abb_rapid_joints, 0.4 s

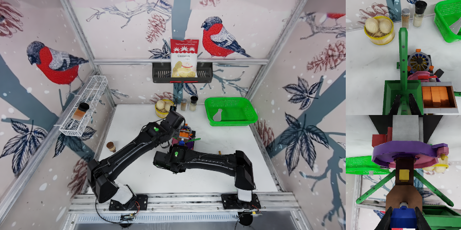R joints 74 111 96 -72 59 -95, 245 18 197, 83 -20 -52, 23 97 -1, 30. L joints -47 85 86 -49 -24 -24, 321 67 273, 70 -16 -69, -23 -97 -1, 10. Camera -127 74 901, 65 -1 -76, -1 -100 1
T_ROB_R: MoveAbsJ [73.9,111.4,96.5,-71.7,58.5,-94.6], vmax, fine, tool0;
T_ROB_R: g_MoveTo 29.7;
T_ROB_L: MoveAbsJ [-46.6,85.0,85.9,-49.5,-23.7,-24.3], vmax, fine, tool0;
T_ROB_L: g_MoveTo 10.3;

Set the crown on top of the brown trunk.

T_ROB_R: MoveAbsJ [73.9,111.4,96.5,-71.6,58.5,-94.6], vmax, fine, tool0;
T_ROB_R: g_MoveTo 0.0;
T_ROB_L: MoveAbsJ [-46.5,85.4,85.3,-48.5,-22.4,-24.9], vmax, fine, tool0;
T_ROB_L: g_MoveTo 0.0;
